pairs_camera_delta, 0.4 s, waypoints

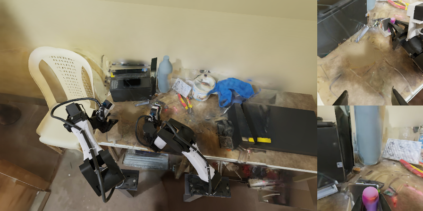R -10 26 1060, 25 -81 53, 97 21 -13, 18. L -231 62 897, 52 -15 84, 74 57 -36, 52. Camera 970, 2 -53 -85

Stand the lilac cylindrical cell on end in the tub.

R: position x=-8 y=+0 z=+5 rotation rx=+0.4 ry=-1.6 rz=-0.1 grip=-4 | L: position x=+0 y=+0 z=+0 grip=-1
